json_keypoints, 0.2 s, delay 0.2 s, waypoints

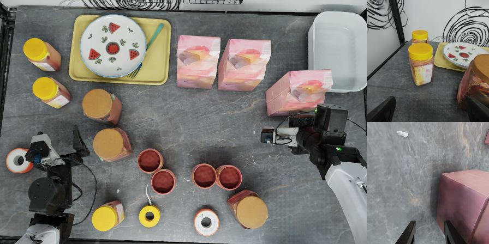R 401 -318 43, 41 4 -91, 91 8 41, 39. L 356 323 109, 95 21 -23, 22 -98 3, 90. Camera 277 3 865, 15 -1 -99, 2 -100 1
{"right": {"points": [351.4, -322.7, 152.2, 374.1, -319.7, 30.9, 427.2, -315.3, 55.0]}, "left": {"points": [241.6, 297.9, 136.0, 367.8, 269.1, 110.1, 343.7, 376.3, 107.0]}}

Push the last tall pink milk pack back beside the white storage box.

{"right": {"points": [365.7, -320.5, 147.9, 401.0, -317.5, 29.4, 452.1, -312.6, 59.8]}}
